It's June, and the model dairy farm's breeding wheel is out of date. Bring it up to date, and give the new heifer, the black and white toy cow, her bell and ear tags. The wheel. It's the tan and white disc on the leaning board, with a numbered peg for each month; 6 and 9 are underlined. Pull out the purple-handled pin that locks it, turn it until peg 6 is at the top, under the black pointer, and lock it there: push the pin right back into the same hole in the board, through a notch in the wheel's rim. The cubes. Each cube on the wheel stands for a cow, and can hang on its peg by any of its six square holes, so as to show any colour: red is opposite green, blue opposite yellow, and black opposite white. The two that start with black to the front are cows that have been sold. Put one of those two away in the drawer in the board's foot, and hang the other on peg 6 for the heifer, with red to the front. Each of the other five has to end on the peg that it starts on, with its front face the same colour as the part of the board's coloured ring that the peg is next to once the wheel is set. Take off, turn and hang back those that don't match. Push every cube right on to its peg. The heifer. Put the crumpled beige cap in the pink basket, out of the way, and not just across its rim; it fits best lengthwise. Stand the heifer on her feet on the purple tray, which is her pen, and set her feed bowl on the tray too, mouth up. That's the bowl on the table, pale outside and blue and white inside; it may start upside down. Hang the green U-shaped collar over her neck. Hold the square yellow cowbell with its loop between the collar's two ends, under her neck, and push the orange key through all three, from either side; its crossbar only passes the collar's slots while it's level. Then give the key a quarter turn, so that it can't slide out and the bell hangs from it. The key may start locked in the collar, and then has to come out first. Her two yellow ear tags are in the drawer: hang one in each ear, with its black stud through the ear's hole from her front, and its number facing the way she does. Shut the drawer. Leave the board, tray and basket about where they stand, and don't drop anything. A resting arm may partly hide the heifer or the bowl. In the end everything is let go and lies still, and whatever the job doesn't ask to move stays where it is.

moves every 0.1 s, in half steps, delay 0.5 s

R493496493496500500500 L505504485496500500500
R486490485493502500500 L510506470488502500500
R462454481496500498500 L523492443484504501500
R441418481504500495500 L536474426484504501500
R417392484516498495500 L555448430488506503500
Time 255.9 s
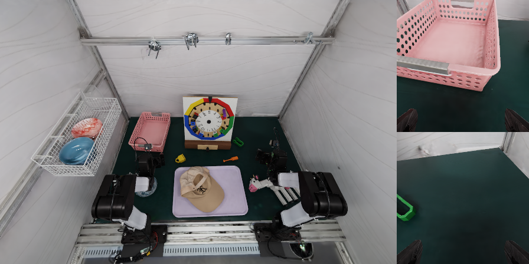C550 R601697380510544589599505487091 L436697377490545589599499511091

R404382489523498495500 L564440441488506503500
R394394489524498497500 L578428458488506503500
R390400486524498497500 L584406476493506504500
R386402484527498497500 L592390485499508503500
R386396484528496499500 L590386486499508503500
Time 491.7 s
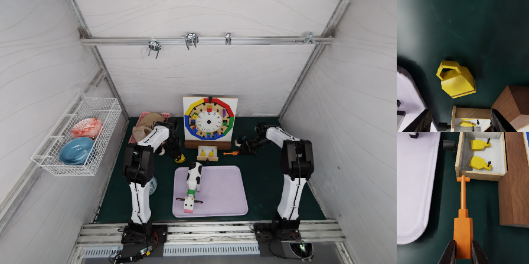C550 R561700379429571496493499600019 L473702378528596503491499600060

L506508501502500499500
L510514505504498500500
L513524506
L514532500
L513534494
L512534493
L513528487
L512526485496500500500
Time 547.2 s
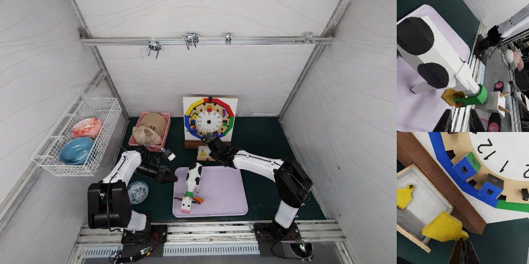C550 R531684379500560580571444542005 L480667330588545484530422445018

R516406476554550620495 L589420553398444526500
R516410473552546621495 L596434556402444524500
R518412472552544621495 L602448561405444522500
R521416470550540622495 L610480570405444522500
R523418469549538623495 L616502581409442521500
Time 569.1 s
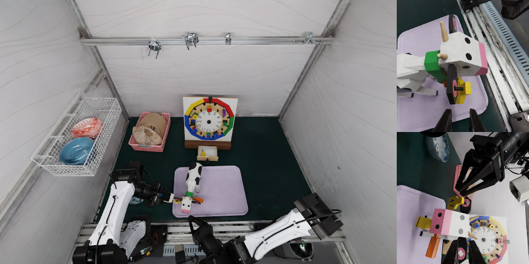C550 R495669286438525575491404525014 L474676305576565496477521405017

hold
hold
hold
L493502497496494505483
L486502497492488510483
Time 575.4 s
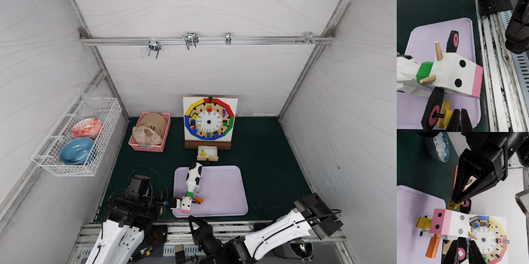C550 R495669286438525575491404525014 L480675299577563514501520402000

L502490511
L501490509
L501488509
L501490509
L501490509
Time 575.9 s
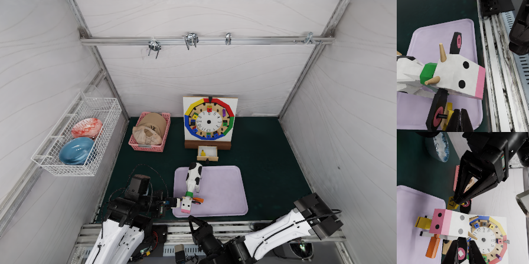C550 R495669286438525575491404525014 L481675300577562514502521402000

L501492506
L500492504
L500494504
L499494503
L499494503
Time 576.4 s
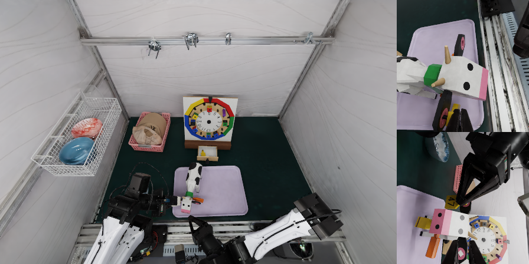C550 R495669286438525575491404525014 L481674301577562514502520402000

L499494503
L499496503
hold
hold
hold
L500500500
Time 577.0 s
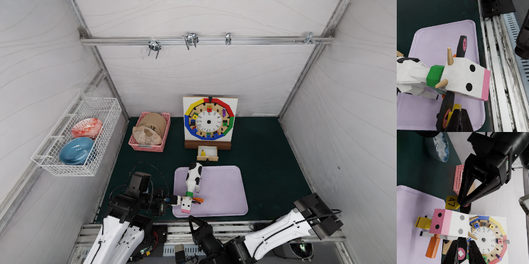C550 R495669286438525575491404525014 L481673301577562514502520402000

L499502498
L500502496
L497502492
L497502488498500501500
L496504482
L493498474494502501500
L492492468494502501500
L489484467494502501500
L489478467496504500500
L491480478497502499500
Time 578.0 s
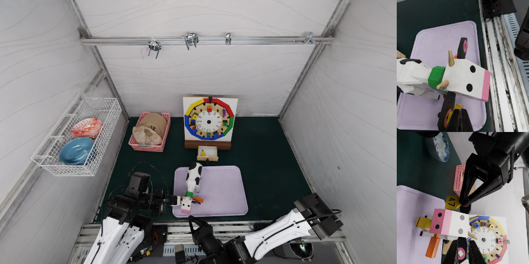C550 R495669286438525575491404525014 L481673301577562515502522402000

L493484485497502499500
L497496488
L500502488494504499500
L503506486494504499500
L503506486494504499500
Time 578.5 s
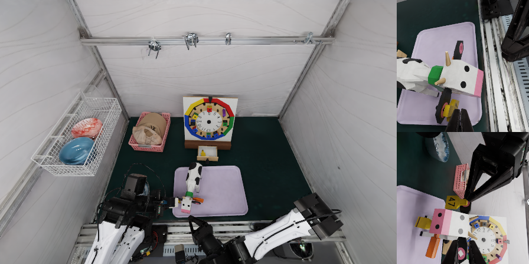C550 R495669286438525575491404525014 L479669299577562517503522403000

L501506487494504499500
L501506490
L503504489
L502504492
L501504494
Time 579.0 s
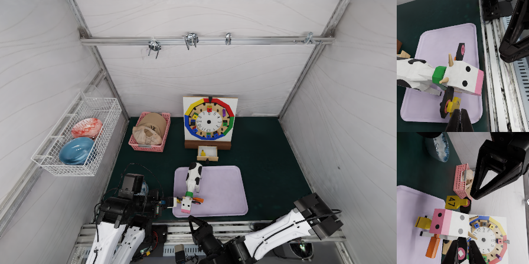C550 R495669286438525575491404525014 L478667298576562518504523403000

L500504496
L501504497
L499504498
hold
hold
hold
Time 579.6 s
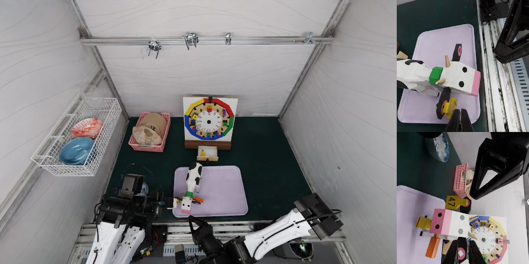C550 R495669286438525575491404525014 L479667297577562516503521402000

hold
hold
hold
L498496508488482503514
L494490518475466506513
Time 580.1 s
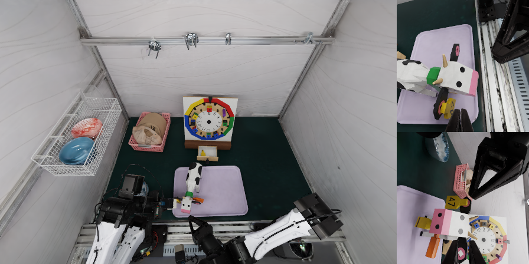C550 R495669286438525575491404525014 L479668297577562515502521402000

L494466525461442510510
L492442533452424514500
L496412535447412514500
L497402540441402515500
L509404549441398511500
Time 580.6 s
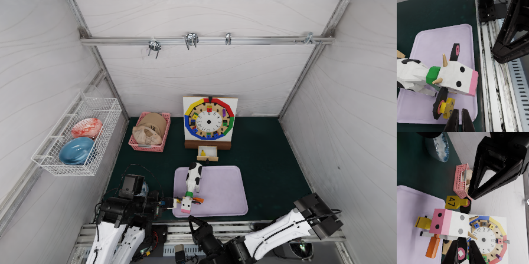C550 R495669286438525575491404525014 L479668296576563513505515401012

L518408552443396510500
L539442577452392502500
L555470600459388495500
L566510617465384493500
L577522627471384492500
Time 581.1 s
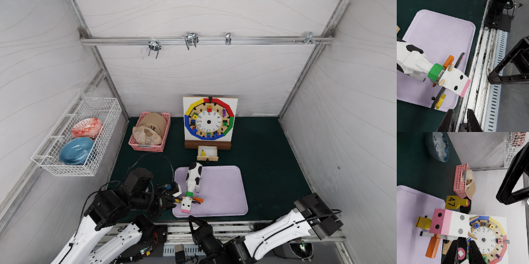C550 R495669286438525575491404525014 L482652296565575513535484408012

L581526629474386493500
L581530626475386494500
L578530625476386496500
L575526623479386497500
L570530626483392496500
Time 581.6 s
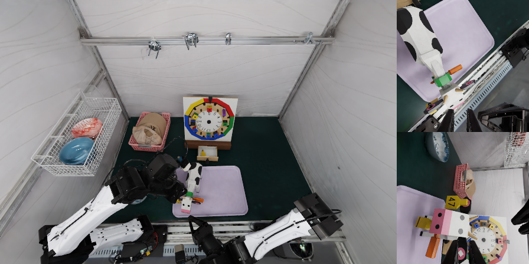C550 R495669286438525575491404525014 L491651308550585518577466447012

L564534630486396497500
L541542644497408495500
L527546656506418494500
L499556661514424496500
L491560666518428498500
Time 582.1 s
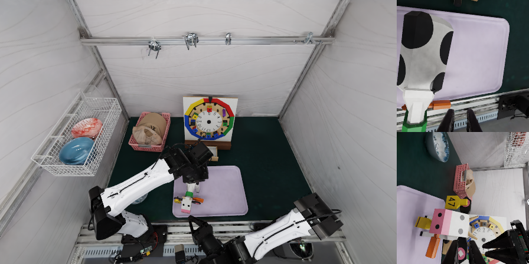C550 R495669286438525575491404525014 L507665328529594520594468511012

L481566663519428500500
L479568662517430501500
L476568654518432503500
L475566648517436504500
L482548618515452505500
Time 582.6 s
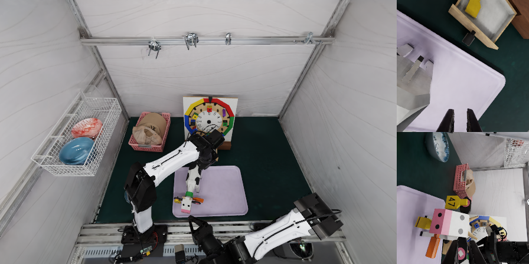C550 R495669286438525575491404525014 L514679353517596523576473559012

L485530589513466506500
L489506554513480506500
L490492532511486507500
L488490522510490508500
L488492519510490508500
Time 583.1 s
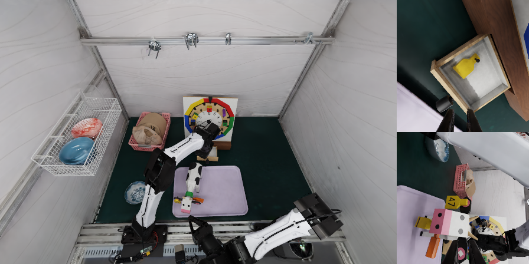C550 R495669286438525575491404525014 L510698381505596529547472584012

L487496517508492509500
L486498516508492509500
L488498515507494507500
L491500508504496507500
L494498506
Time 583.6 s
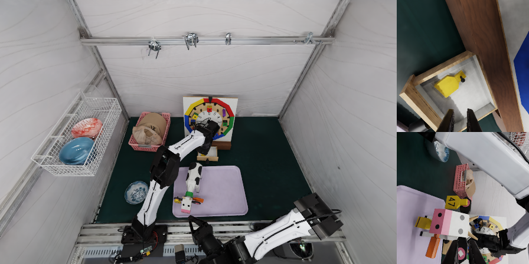C550 R495669286438525575491404525014 L510700386504595531542470586012

L498498504
L500500500
hold
hold
hold
